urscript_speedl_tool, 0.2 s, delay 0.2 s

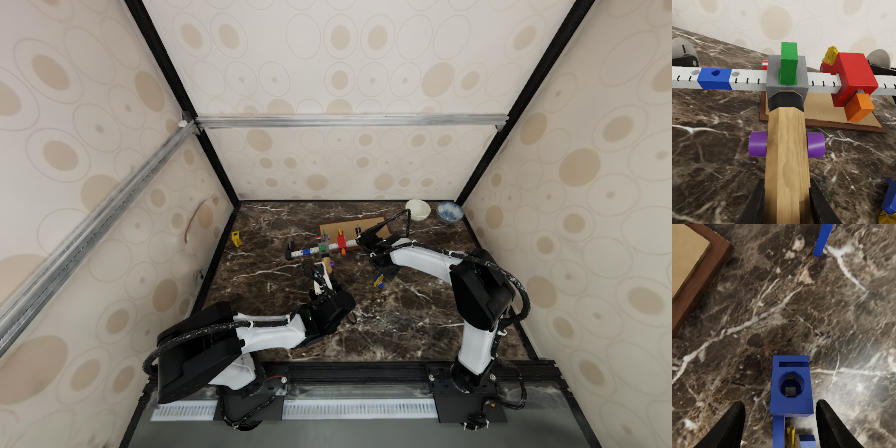R 193 744 399, 28 90 33, 70 4 -72, 49. L -25 676 328, 0 34 94, 96 -25 9, 28. Camera 799, 0 77 63, 100 0 0

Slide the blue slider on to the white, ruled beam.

speedl(in_tool([0.000, 0.000, 0.003, 0.01, 0.01, 0.00]), a=5) # right
rq_move(122) # right
speedl(in_tool([-0.002, 0.000, 0.001, 0.00, 0.00, 0.00]), a=5) # left
rq_move(255) # left
